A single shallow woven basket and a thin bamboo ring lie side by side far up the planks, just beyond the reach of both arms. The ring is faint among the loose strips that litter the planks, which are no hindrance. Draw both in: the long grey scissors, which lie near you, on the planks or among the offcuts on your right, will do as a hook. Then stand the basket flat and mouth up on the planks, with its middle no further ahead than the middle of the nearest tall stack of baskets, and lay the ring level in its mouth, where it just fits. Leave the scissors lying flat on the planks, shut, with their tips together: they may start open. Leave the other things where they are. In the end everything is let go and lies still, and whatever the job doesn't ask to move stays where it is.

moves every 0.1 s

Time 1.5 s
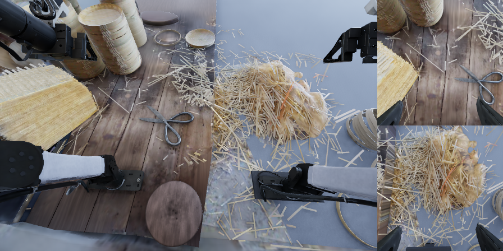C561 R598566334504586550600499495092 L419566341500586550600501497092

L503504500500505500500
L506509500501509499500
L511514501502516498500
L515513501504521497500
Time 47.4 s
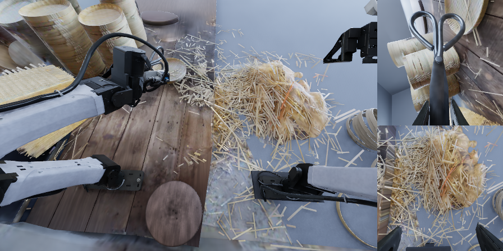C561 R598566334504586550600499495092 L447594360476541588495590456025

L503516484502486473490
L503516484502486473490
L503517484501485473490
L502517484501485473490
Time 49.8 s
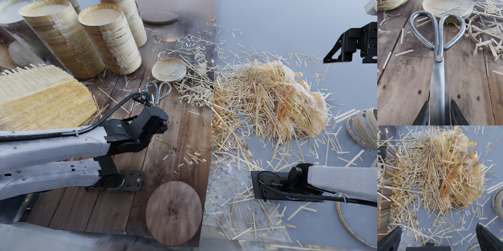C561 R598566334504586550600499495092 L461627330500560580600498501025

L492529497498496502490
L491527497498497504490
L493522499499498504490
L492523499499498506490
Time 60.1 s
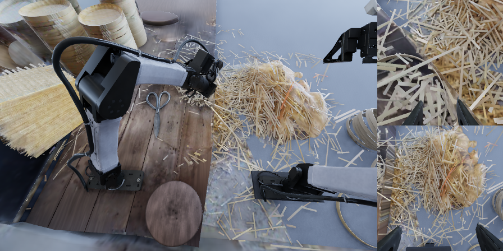C561 R598566334504586550600499495092 L521632371545577546569502428040

L501502499
hold
hold
hold
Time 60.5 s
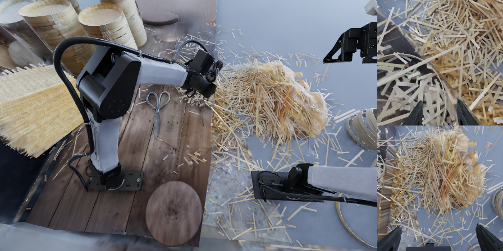C561 R598566334504586550600499495092 L521633371545577545569501428040

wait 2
L500502499
L501504499
L501507498
L501509497
L501510497
L501511496
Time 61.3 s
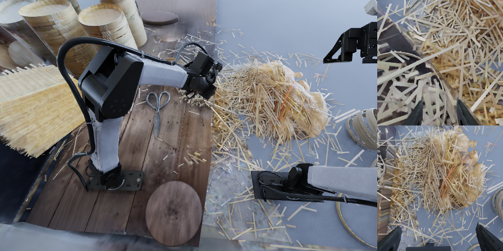C561 R598566334504586550600499495092 L521635371545577545569501428040

L501511495
L501512494500501500500
L502512494
L502512494
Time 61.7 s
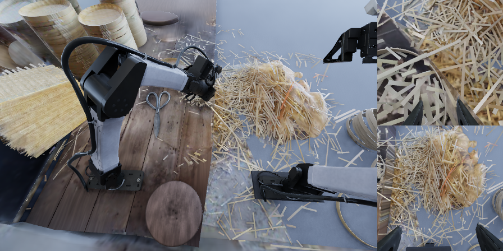C561 R598566334504586550600499495092 L521638370546577545569501428040

L502509495
L502509496
L502508496
L502509496
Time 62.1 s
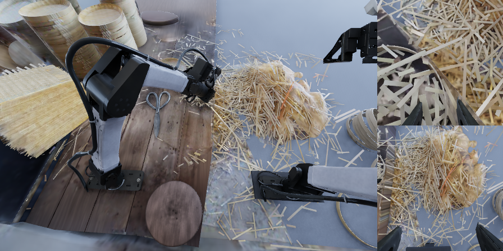C561 R598566334504586550600499495092 L521640370546577545569501428040

L501511496
L502511496
L502510496
L501510495
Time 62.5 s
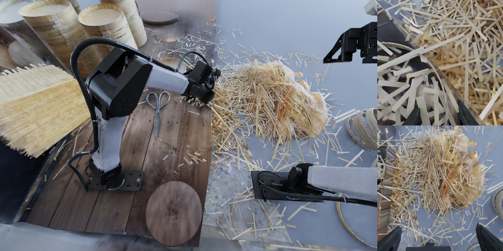C561 R598566334504586550600499495092 L521643370546577545569501428040

L501511496
L501513495
L500516494
L499519493
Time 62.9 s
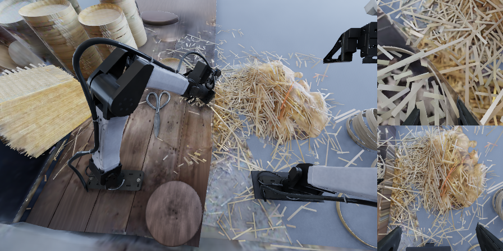C561 R598566334504586550600499495092 L522643372547575547569501428040

L500500500500500500500
L500500500
L501501498
L502500498
L502502498500501500492
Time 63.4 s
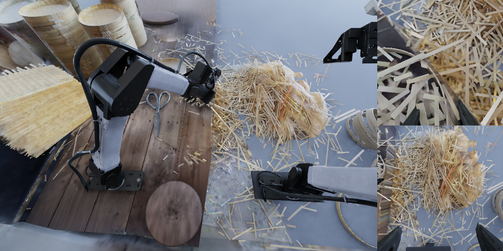C561 R598566334504586550600499495092 L522643372547574547569501428038

L502503498500501500492
L501504498500500500464
L501504498500500500467
L501504497499500500490
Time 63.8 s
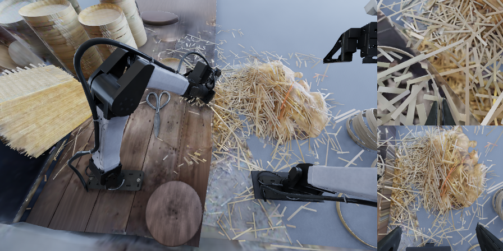C561 R598566334504586550600499495092 L522642372548574547569501428005

L501504497
L501504497
L501504497
L501504497
L501504497
L501504497
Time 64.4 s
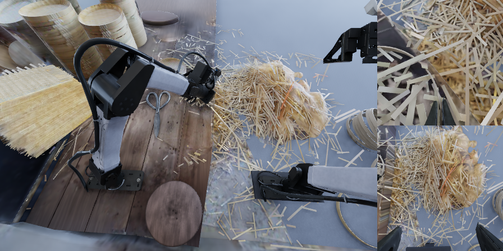C561 R598566334504586550600499495092 L522642372548574547569501428005

L500504498
L499504498
L499504499
L499504498
L499504498
L499504498
L499504499
L499504499
L499504498
L499504498
L499504498
L499504499
L499504499
L499504499
L499504498
L499504498
L499504499
L499493499
L499482499
L499465499
L500447500
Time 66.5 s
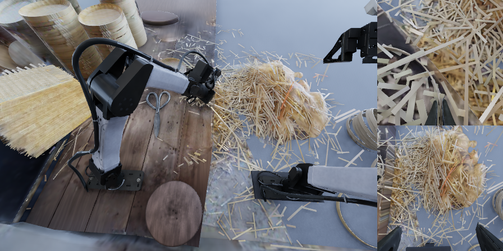C561 R598566334504586550600499495092 L521642371546576545569501428005

L502430504503500498496
L506417509506500495496
L510421513509500492496
L503422520510499491496
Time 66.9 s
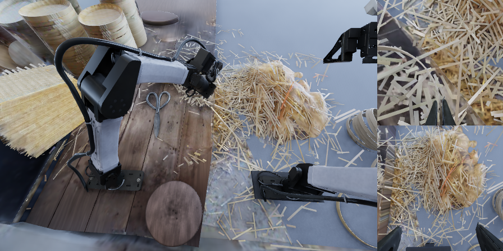C561 R598566334504586550600499495092 L520632370543580541569500428005

L493429524508497493496
L482438532508495494496
L475441540509493494496
L475445538509494494496
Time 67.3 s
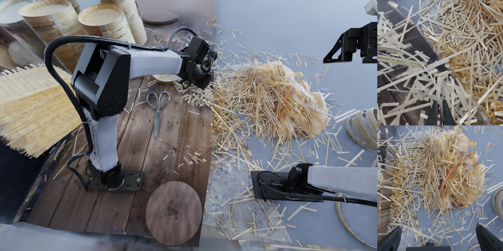C561 R598566334504586550600499495092 L515627376541580543573499432005

L475448537509494495496
L474450536509495495496
L473453537509495496496
L471456538508495497496
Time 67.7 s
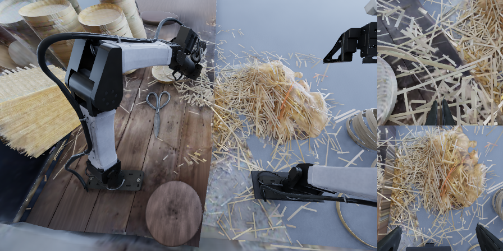C561 R598566334504586550600499495092 L503622387538579548579499439005

L471458539508495497496
L471463538508495498496
L470475537506495499496
L472483534505495499496
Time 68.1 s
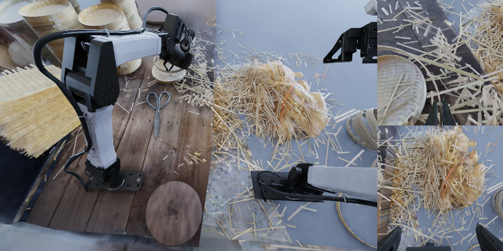C561 R598566334504586550600499495092 L493617397535577553584499446005

L478485528505496499496
L484489522505498499496
L491490518506499499496
L494491517506500499496
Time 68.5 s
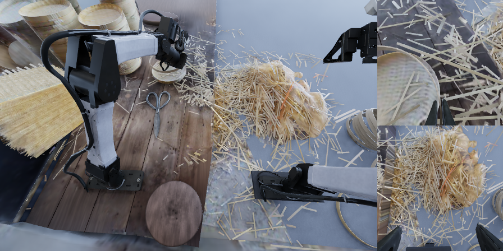C561 R598566334504586550600499495092 L488621402533577554586499449005

L494491513505500500496
L495492510505500500496
L496491509505501499496
L496493507505501500496
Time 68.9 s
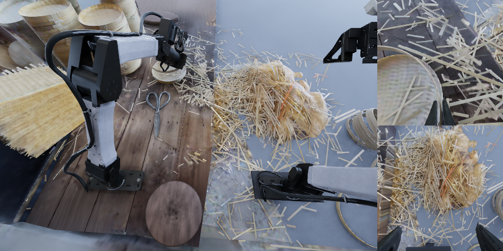C561 R598566334504586550600499495092 L488622404533576556586499449005

L495497504503501500496
L495499504
L496499504
L496496505503500501496
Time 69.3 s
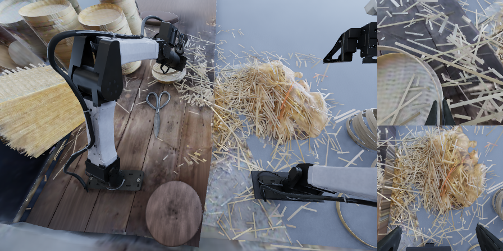C561 R598566334504586550600499495092 L487625404534576556586499449005

L495493504503500501496
L495490505504500501496
L496488505504500501496
L496487505504500501496
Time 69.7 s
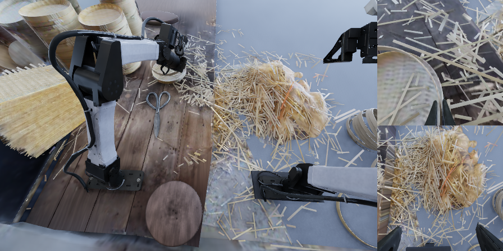C561 R598566334504586550600499495092 L487626404534576555586499449005

L496487505504500501496
L496487505504500501496
L496487505504500501496
L496487505504500501496
L496488505504500500496
L496488505503500500496
L497489503
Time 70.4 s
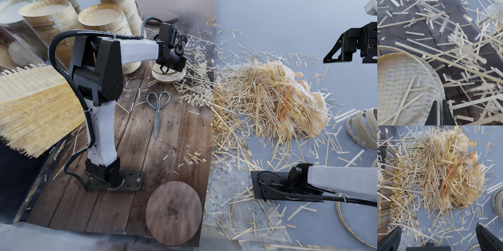C561 R598566334504586550600499495092 L487626404534576556586500448005

L498489502
L499489502
L499489502
L499489502
L499489502
L499489502
L499489502
L500489502
L500489502
L500489502
L500489502
L500489502
L500489502
L500489502
L501489502
L501494503
L502499504
L503504504
L503509504
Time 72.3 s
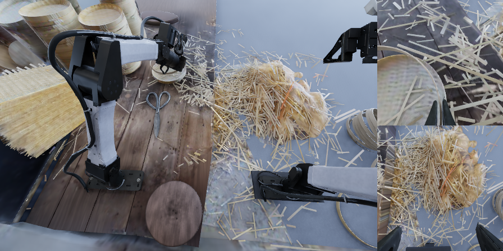C561 R598566334504586550600499495092 L487625405534574558586501448005

L502514502
L501519499
L501524498
L500527497497500501496
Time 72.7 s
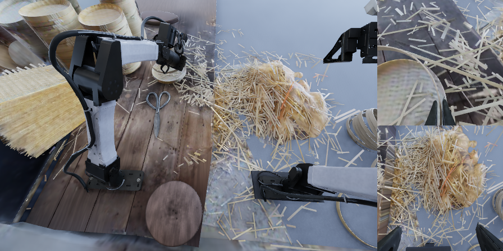C561 R598566334504586550600499495092 L487625407535572559586501448005

L500526496497500501496
L500525496497500501496
L500524496497500501496
L500523496497500501496
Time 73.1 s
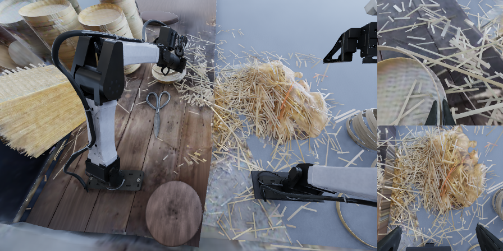C561 R598566334504586550600499495092 L487628407535572560586501448005

L500521496497500502496
L500519496497500501496
L500517497497500501496
L500517497497500501496
L500517497497500501496
L500516497497500501496
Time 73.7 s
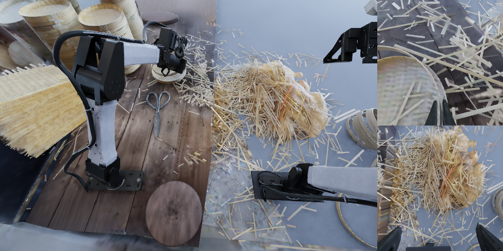C561 R598566334504586550600499495092 L487629406535573559586501448005

L500516497497500501496
L500514497
L500511497
L500510497
L500510497
L500510497
L500510497
L500510497
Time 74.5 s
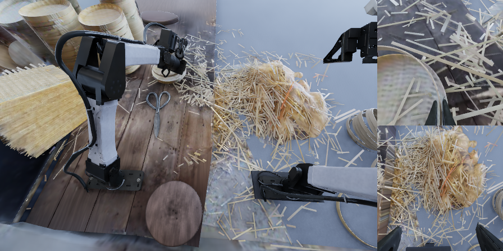C561 R598566334504586550600499495092 L487631406534574558586501448005

L500510497
L500508498
L501506499
L501503500
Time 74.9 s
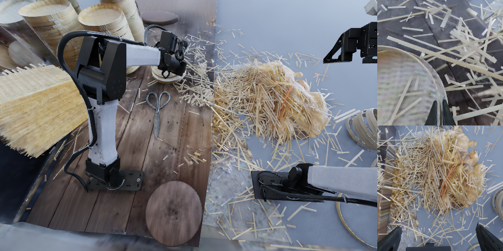C561 R598566334504586550600499495092 L487633406534575557586501448005

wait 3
L501501500
L501502499
L502504499
L502507498
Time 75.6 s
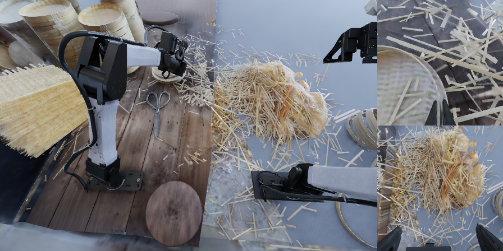C561 R598566334504586550600499495092 L487633406534574558586501448005

L502507497
L502507497
L501504497
L501502498
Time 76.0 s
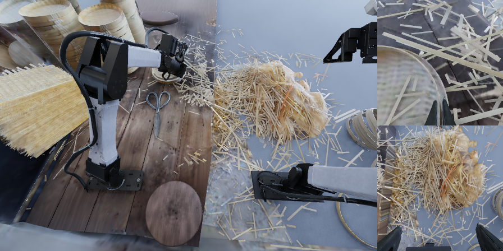C561 R598566334504586550600499495092 L487635406534574557586501448005

L501501498
hold
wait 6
L500499500500499500514
hold
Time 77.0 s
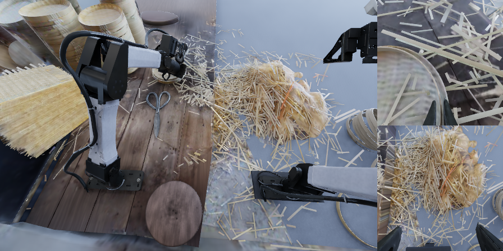C561 R598566334504586550600499495092 L487636405534575557586501449012

L500499500500499500496
L501499500500500500489
hold
hold
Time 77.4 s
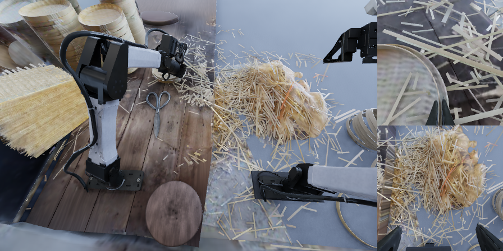C561 R598566334504586550600499495092 L486636405533575558586501449003

hold
hold
L501499500500500500506
L501499500500500500506
L501499500
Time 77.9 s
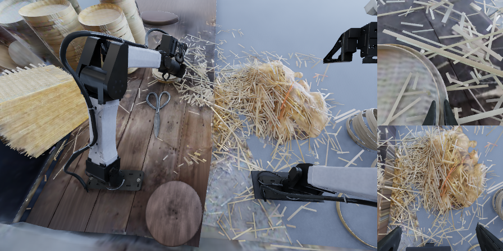C561 R598566334504586550600499495092 L486636405533575558586501449008

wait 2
L501499500
L501495500500500500506
L501492500500500500506
L501481500
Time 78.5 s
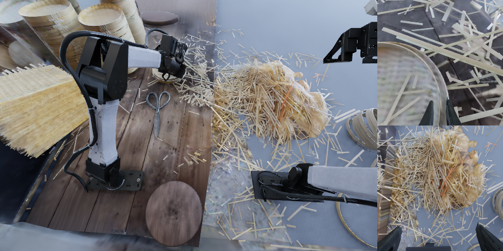C561 R598566334504586550600499495092 L486636405533576556586501449014

L502469501
L502453502503500499500
L502438504505499498500
L498428497505495498509
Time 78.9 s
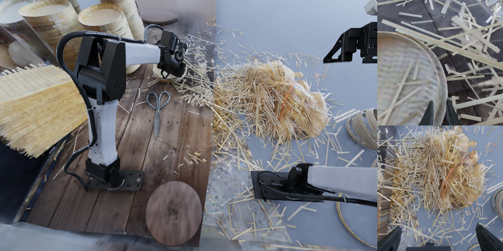C561 R598566334504586550600499495092 L485632402530580551587500450016

L494422492505491497509
L487423481503485498515
L481426475501481499511
L477431471500478500515
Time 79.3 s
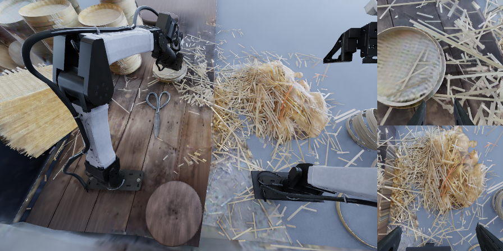C561 R598566334504586550600499495092 L481618394522584550591500459033

L476434471500476500510
L478441476501477500511
L481446480503479499507
L488458491505486498500
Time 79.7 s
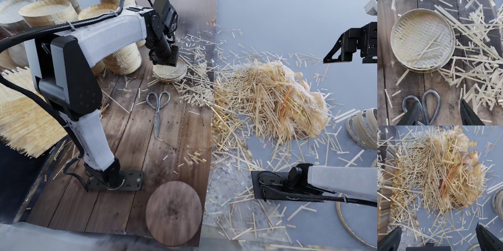C561 R598566334504586550600499495092 L475605383507588547598502481049

L493468498506491498500
L497475502505495498500
L498478501505498498500
L499478502505499498500
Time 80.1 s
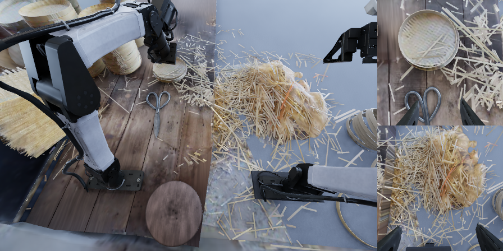C561 R598566334504586550600499495092 L474603382505588548599502486049

L499480501505499498500
L499480501505499498500
L499480501505499498500
L499480501505500498500
L499480501505500498500
L500480501505500498500
L500480501505500498500
L500480501505500498500
L499480501505500498500
L499480501505500498500
L500481501504500498500
